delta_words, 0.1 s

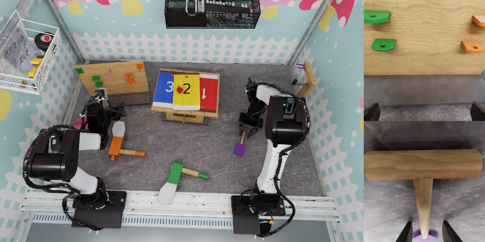R 285 907 434, -12 93 -33, 93 -1 -36, 34. L -312 818 547, -1 36 93, 100 -8 4, 96. Camera 922, 0 87 48, 100 0 0

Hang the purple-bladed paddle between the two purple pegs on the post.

R left 1 down 1 away 3 tipaway 1 open 1 L right 0
